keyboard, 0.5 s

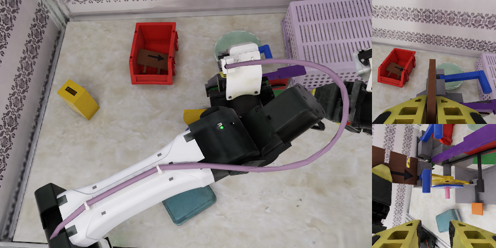R 152 547 271, -74 51 44, 61 79 9, 25. L 16 526 328, -14 35 92, 99 1 15, 5. Camera 853, -12 91 41, 99 13 0

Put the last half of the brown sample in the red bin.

L> r12 x5
